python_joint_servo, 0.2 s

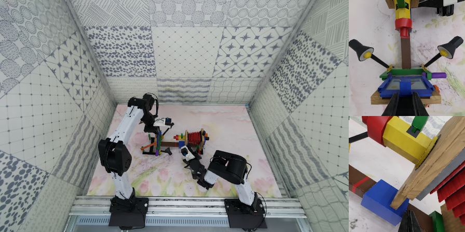R joints 58 122 31 80 48 -22, 312 -27 66, 97 18 -14, 23 -84 50, 0. L joints -14 107 108 -84 18 79, 350 167 204, 0 -34 -94, -100 7 -2, 20. Camera -95 65 906, 62 1 -78, 1 -100 0
right.servo_j([1.016, 2.128, 0.544, 1.391, 0.840, -0.390])
right.gripper.move(0.000)
left.servo_j([-0.242, 1.872, 1.882, -1.469, 0.313, 1.373])
left.gripper.move(0.020)

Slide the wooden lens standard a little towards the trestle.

right.servo_j([1.008, 2.115, 0.551, 1.375, 0.833, -0.389])
left.servo_j([-0.241, 1.874, 1.882, -1.480, 0.306, 1.383])
left.gripper.move(0.018)
